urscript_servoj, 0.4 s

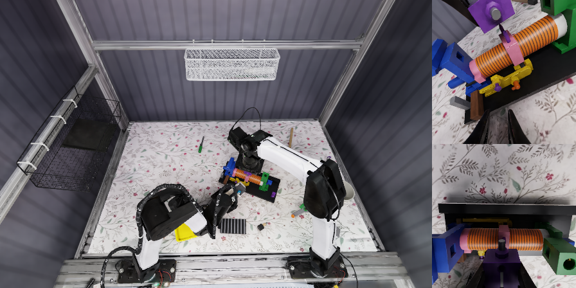R joints 36 114 98 -67 13 59, 353 -89 115, 22 -11 -97, -40 -91 1, 34. L joints -57 111 33 54 -27 17, 298 -13 40, 82 -43 -37, -57 -69 -45, 21. Camera -123 62 872, 63 -1 -78, -2 -100 0
servoj([0.6334, 1.9844, 1.7132, -1.1697, 0.2284, 1.0326]) # right
rq_move(165) # right
servoj([-0.9915, 1.9392, 0.5760, 0.9363, -0.4675, 0.2977]) # left
rq_move(198) # left

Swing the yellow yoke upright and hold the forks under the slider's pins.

servoj([0.6275, 1.9800, 1.7108, -1.1635, 0.2408, 1.0370]) # right
rq_move(255) # right
servoj([-0.9959, 1.9453, 0.5936, 0.9589, -0.4765, 0.3081]) # left
rq_move(199) # left
